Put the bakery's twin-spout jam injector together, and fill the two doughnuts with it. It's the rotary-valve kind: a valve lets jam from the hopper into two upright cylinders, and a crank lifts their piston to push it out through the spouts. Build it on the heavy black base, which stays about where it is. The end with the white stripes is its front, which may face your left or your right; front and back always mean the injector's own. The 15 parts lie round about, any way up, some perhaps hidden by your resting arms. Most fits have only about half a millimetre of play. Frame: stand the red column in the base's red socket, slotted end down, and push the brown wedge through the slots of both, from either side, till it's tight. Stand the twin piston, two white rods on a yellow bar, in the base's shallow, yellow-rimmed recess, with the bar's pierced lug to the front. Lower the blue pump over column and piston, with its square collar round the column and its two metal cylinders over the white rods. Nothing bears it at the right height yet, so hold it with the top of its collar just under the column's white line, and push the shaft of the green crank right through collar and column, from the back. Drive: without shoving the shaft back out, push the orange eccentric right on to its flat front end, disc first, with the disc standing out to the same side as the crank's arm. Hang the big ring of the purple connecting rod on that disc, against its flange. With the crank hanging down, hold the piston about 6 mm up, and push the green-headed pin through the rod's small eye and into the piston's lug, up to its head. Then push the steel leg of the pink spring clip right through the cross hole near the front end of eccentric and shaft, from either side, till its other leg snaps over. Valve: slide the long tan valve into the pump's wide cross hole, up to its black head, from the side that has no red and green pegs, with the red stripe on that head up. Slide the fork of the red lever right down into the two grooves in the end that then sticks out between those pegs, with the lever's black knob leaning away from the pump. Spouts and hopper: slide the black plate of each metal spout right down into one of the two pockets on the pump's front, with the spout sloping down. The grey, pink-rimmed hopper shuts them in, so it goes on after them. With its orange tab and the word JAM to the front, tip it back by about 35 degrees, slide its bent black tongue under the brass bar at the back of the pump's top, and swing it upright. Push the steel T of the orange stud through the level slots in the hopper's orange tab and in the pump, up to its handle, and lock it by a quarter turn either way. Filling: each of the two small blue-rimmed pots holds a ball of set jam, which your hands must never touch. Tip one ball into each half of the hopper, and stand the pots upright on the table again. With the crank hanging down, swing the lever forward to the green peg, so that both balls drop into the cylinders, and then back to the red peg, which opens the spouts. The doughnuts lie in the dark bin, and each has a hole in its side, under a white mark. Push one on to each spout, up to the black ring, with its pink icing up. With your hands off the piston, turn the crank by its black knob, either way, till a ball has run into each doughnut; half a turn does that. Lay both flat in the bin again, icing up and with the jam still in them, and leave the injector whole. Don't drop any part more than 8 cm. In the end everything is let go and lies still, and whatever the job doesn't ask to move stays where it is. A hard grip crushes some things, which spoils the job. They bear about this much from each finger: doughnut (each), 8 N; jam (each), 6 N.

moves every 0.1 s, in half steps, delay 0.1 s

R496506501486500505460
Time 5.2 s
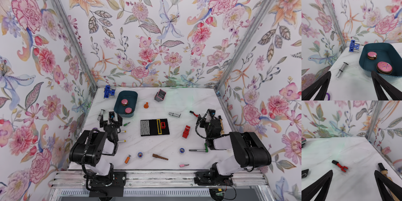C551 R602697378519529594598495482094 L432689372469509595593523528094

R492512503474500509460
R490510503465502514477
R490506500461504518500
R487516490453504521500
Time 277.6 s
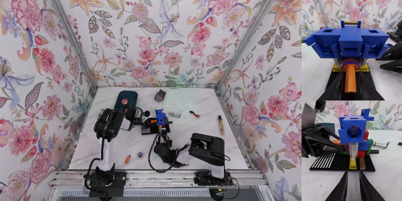C551 R521710350490529595599499511025 L510709370596526509510498400038

hold
hold
hold
hold
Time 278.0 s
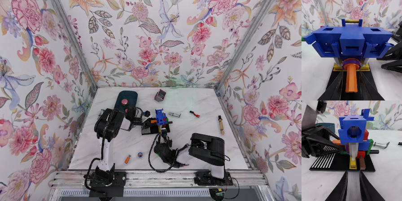C551 R521710350490529595599499511025 L510709370596527509510499401038

L504500499
L510500500
L513500500
L514498502
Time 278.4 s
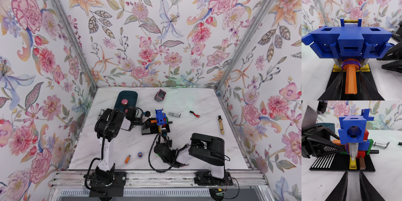C551 R521710350490529595599499511025 L511709370596526509509500400038

L512498503
L512496503
L508498504
L504498502
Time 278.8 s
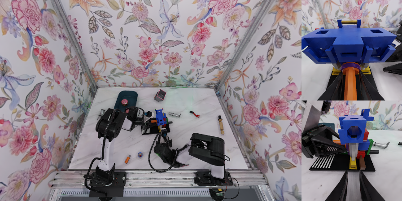C551 R521710350490529595599499511025 L513709370596527509509501400038

hold
hold
hold
hold
hold
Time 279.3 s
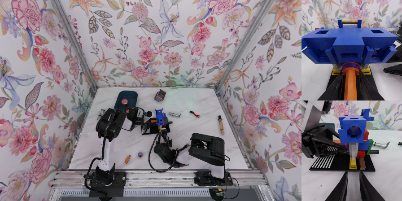C551 R521710350490529595599499511025 L513709370596527509509500400038

hold
hold
hold
hold
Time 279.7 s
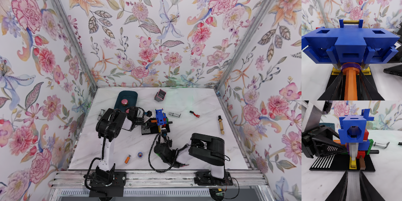C551 R521710350490529595599499511025 L513709370596527509510499400038

R515474496495492496500 L489496498
R527448492490486493500 L478496497
R527440492487482493500 L472494496500500500500
R531442491484476492500 L461490492
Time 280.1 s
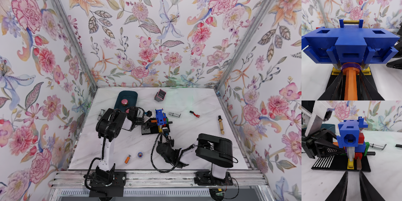C551 R524701349487530595599501514025 L512709370596527510510499401038

R543466487478472484500 L450486488
R545490483476472478500 L451484485
R547490482474470479500 L453476475497502500500
R553496480473466481500 L456472466
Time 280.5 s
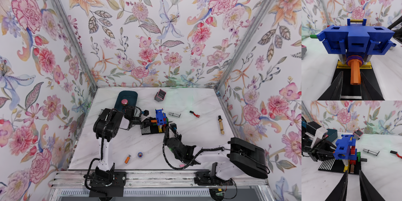C551 R531690348479535591598502522025 L506708372596527512512500401038

R555506480473468481500 L459474463496502501500
R558506481471468485500 L463468458497498502492
R557512482469466486500 L467466450495494506492
R561516481469466486500 L470466445495492506495
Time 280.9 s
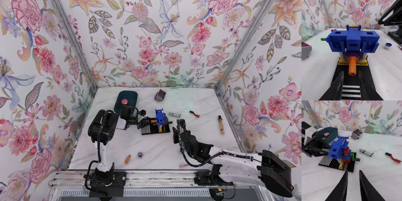C551 R544685349472542586595503530025 L502703368595528513514499401031

R559512482470464487500 L467468437494486512500
R554512482472462489500 L463476425491480517500
R542508483473464491500 L465484424486478518500
R536492488478462494500 L477500424483480523500
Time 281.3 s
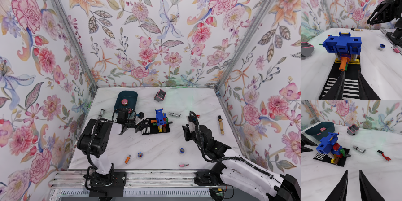C551 R559684350470552580594502534025 L498696358592533521521502402031

R535474493485462497500 L491518422477482530500
R528472494489462498500 L496534422473484531500
R531470494493460498500 L509542430471488535500
R532470496496456498500 L522550440469492539500
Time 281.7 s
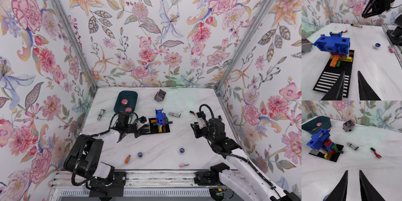C551 R570681352467557575592502540025 L500695348587544523526500403031

R525472496497456500500 L524550449469496536500
R522476496500456500500 L534538456475498534500
R513482490503452500500 L541532461480500533500
R514482489506454501500 L548534458481504535500
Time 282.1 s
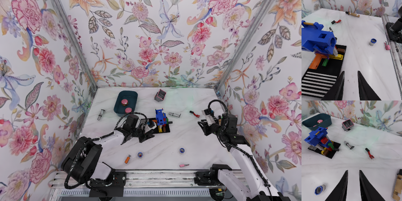C551 R580679354461560570587500549025 L509699340579559515523494403031

R500480490508462504500 L549536452482504536500
R482480489506468505500 L545534453485502534500
R470482487503474508500 L546534448487502533500
R474482492502482509500 L522528466489498526500
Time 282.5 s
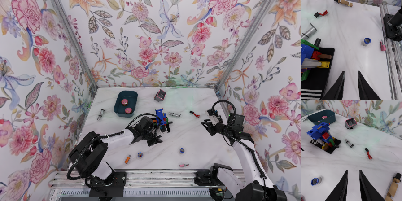C551 R583678353456559567582497557025 L521702332571570506516492402031

R479482496502486509500 L519526463491496524500
R480484497502488509500 L523524457494496525500
R483486498502490509500 L538522444497500525500
R488490497500494507500 L523518457497500520500
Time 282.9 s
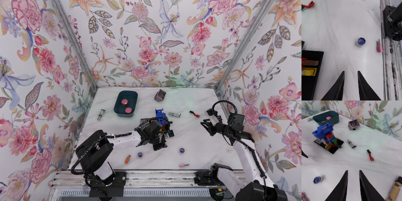C551 R582677353451558566579498561025 L529705324564577503514492401031

R492496496499496506500 L514518459499496518500
R496498498 L513518455499492518500
L527518439500494520500
L518514454499496516500
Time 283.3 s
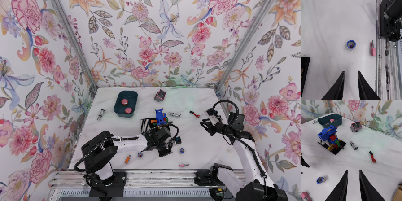C551 R580676352448556564578500563025 L535707315559581502512493401031

L510510460501492514500
L501510464503490513500
L503508458503490513500
L504508456504494512500
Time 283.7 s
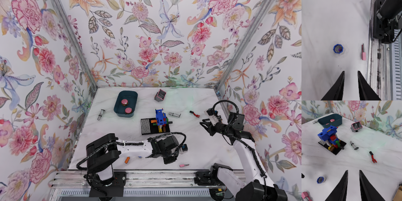C551 R580676352448556564578500563025 L539707306557582503512495401031

L499508476503492510500
L493508485503490510500
L490508490502490509500
L489506488502492509500
